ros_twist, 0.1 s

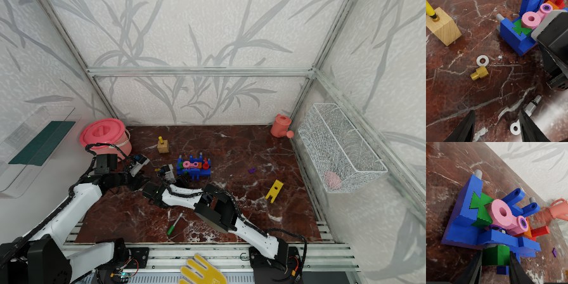R 337 82 52, 86 -33 -38, 0 -76 65, 30. L 303 255 118, 51 -42 -75, -64 -77 0, 46. Camera -53 -57 797, 64 0 -77, 0 -100 0

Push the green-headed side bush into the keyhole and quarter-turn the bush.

right_twist: {linear: {x: 0.000, y: 0.000, z: 0.000}, angular: {x: 0.05, y: 0.03, z: 0.00}}
right_gripper: {position: 0.020}
left_twist: {linear: {x: 0.000, y: 0.000, z: 0.000}, angular: {x: 0.00, y: 0.00, z: 0.00}}
left_gripper: {position: 0.045}
